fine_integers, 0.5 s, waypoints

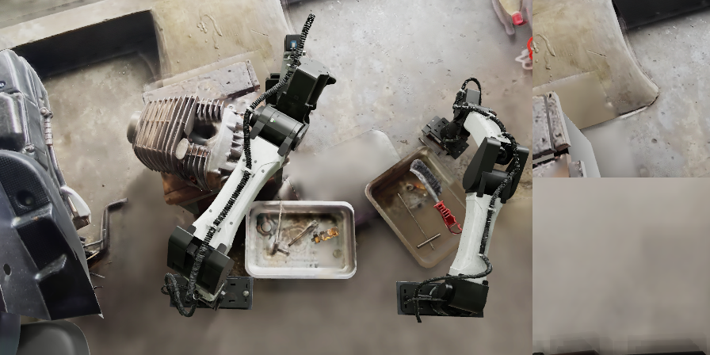R 487 -409 -335, 0 -1 -100, -70 -71 1, 94. L 467 107 142, 78 2 -63, 2 -100 0, 36. Camera 75 132 880, 22 3 -97, 3 -100 -2
48671,-40899,-33469,29021,-11873,16,9368,46720,10677,14163,-28247,-309,-13551,3598

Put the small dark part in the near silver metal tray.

49195,-40790,-33346,29095,-11660,367,9400,46720,10682,14143,-28245,-310,-13554,3594
